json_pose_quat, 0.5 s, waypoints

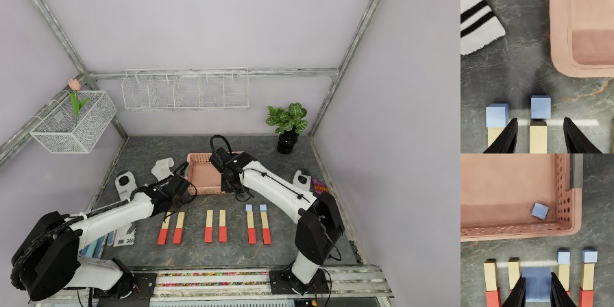R 306 -86 142, 30 -3 -95, -4 -100 2, 26. L 281 148 56, 40 0 -92, -1 -100 0, 50. Camera -50 -63 790, 64 -1 -77, -2 -100 0
{"right": {"position": [0.306, -0.086, 0.142], "rotation": [0.011, 0.988, -0.017, 0.150], "gripper": 0.026}, "left": {"position": [0.281, 0.148, 0.056], "rotation": [0.001, -0.979, 0.005, -0.204], "gripper": 0.050}}

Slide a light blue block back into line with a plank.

{"right": {"position": [0.285, -0.089, 0.075], "rotation": [-0.015, 0.979, -0.004, 0.201], "gripper": 0.000}}
